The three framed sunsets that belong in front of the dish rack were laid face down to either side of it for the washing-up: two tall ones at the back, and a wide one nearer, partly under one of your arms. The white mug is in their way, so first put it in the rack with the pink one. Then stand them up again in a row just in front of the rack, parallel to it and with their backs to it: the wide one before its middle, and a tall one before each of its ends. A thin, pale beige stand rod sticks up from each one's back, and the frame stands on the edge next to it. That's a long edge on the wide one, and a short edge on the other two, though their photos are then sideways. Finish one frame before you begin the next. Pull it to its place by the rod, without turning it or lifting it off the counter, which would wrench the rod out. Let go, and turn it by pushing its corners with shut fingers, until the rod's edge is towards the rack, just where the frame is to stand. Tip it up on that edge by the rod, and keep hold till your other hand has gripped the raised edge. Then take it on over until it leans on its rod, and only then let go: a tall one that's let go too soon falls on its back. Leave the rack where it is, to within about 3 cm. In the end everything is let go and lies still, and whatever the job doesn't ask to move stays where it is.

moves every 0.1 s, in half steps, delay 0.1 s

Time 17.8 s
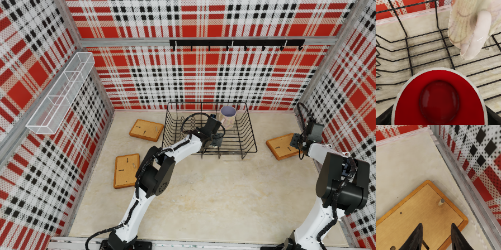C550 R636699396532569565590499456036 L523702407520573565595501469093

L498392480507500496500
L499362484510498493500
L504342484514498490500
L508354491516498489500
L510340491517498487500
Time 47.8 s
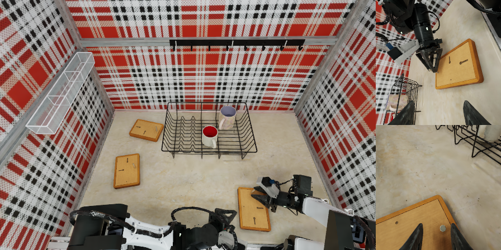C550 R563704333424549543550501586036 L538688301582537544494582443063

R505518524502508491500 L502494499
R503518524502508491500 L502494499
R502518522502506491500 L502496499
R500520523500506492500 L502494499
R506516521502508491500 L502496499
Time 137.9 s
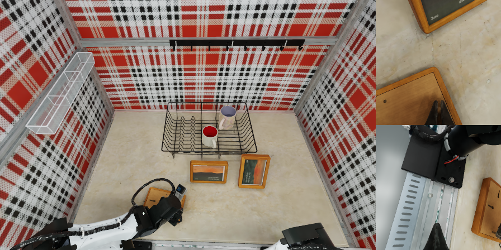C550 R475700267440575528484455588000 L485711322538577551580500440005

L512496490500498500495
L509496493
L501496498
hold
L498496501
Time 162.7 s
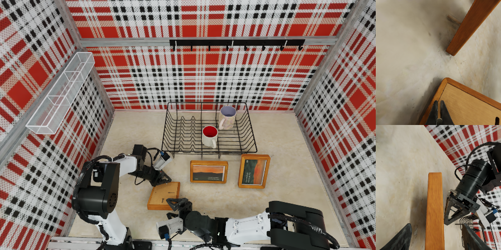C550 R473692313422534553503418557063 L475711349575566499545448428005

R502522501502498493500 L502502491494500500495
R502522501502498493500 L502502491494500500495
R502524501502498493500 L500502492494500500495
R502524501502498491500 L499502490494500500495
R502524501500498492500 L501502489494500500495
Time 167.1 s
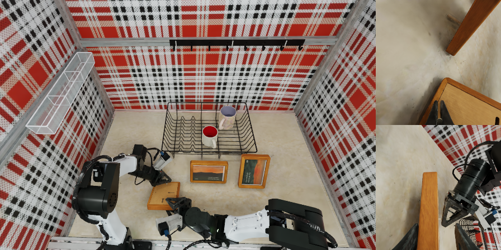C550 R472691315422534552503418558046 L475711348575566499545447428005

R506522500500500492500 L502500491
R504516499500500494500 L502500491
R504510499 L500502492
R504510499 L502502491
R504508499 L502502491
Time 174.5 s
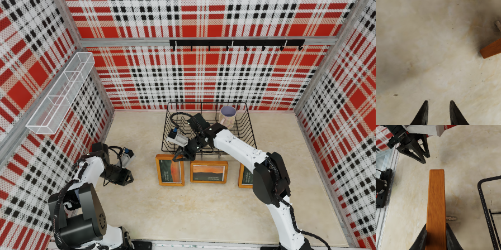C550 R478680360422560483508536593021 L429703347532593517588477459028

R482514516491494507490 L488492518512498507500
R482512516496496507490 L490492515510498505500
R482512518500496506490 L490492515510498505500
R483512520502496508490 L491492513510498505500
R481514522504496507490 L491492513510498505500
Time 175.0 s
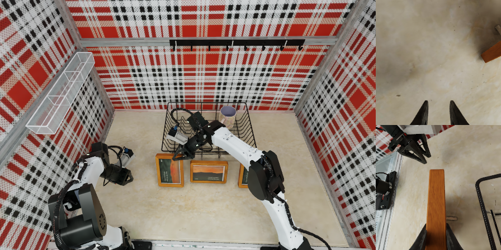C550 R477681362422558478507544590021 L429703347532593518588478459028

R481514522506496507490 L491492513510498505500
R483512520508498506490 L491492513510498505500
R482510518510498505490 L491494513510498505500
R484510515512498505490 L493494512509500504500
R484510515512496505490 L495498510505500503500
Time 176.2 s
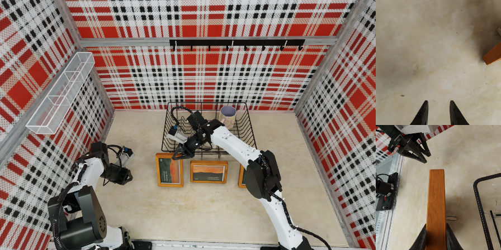C550 R477681363422557476507547588021 L428702348530593521589481459028

R484510515512496505490 L496498507
R484510515512496505490 L498498507
R484510515512496507490 L498498507
R484510515512496507490 L496498507
R484510515512496507490 L496498507
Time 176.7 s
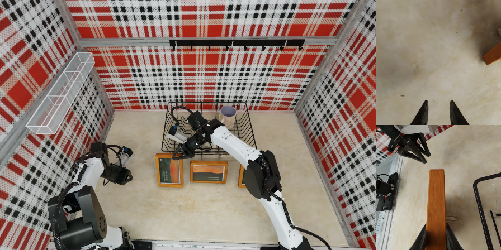C550 R477681363422557476507547588021 L428702348530593521589481459028

R484510515512496507490 L498498507
R484510515512496507490 L498498507
R484510515512496507490 L498498507
R485508515512496505490 L496498507
R487508514512498505490 L498498507
R489508513511498503490 L497498505
R493508510511500501490 L498498507
R492508509509500502490 L497498505
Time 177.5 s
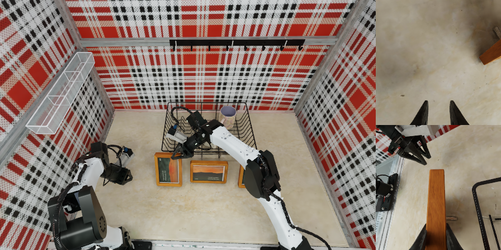C550 R476681363421556476505546589021 L428702348530593521589481459028

R494508508509500502490 L498498507
R494508508508500500490 L498498507
R496508507508500500490 L497498505
R496508507506500498490 L497498505
R495508505506500500490 L497498505
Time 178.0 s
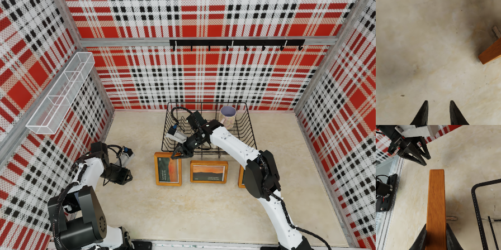C550 R476681364420555476505545589021 L428702348530593521589481459028

R499508502502500499537 L497498505
R502508499496500499537 L498498507
R501506498496500499529 L497498505
R501496498 L497498505
R504462505502502508500 L497500505
R508436512506504515500 L497500505
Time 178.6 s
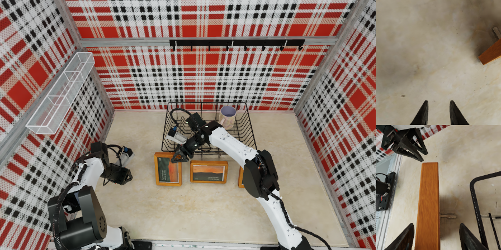C550 R476685364422557475506547588057 L428702349530593522589481459028

R514422521506506521500 L497498505
R518406528506508527500 L499500502
R539380535513508532500
R552358535520508534500
R569344509521504529500
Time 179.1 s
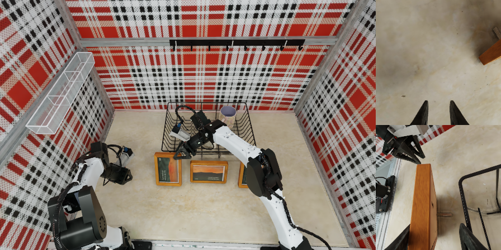C550 R480682368418554479509547588057 L428702349530593522589481459028

R548362493517500524500
R554368472514496519500
R566372460511498516500
R584370451510500514500
R578368453513500515500
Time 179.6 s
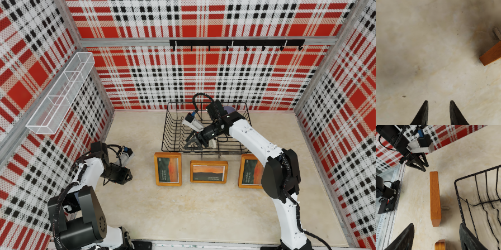C550 R492666369415550487511542590057 L428702349529593522589482458028

R566374462518500518500
R537408469513496515500
R516442470506494513500
R504458478503494512500
R502460479503494512500
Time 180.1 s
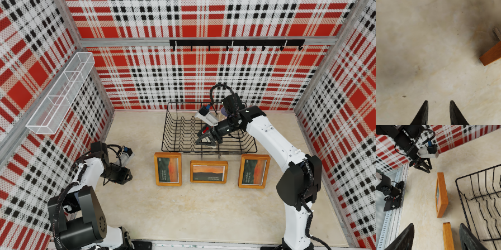C550 R503653367413549493513537592057 L428702349529593522589482459028

R500458479505494511500
R500458479505494511500
R501458481505494511500
R501458481505494511500
R501458481505494511500
R501456481505496511500
R501456483505496511500
R499456484505496511500
R499456484505496511500
R499456484505496511500
R499456484505496511500
R499456484505496511500
R499456484505496511500
R499456484505496511500
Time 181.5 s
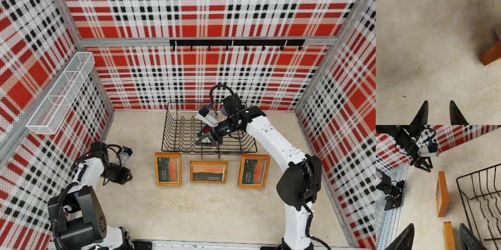C550 R503654366413548492513538592057 L428702349529593522589482459028

R500462485505496509500
R500476492502498508500
R499490498
R500496500
R500494500
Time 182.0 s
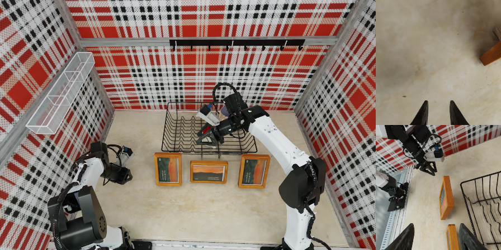C550 R503649364411545491510537592057 L428702349529593522589482459028

R500494500
R500492500
R501490502
R501490502
R501490502
R498490501
R498490501
R500490500
R501490502
R501490502
R501490502
R501490502
R500490500
R498490501
R498492501
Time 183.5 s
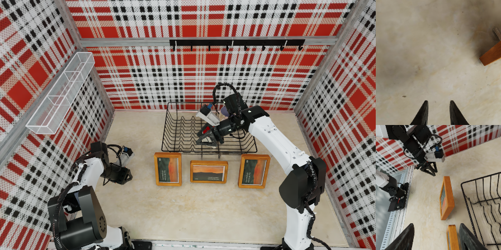C550 R503649364411545491509537593057 L428702349529593522589482459028

done
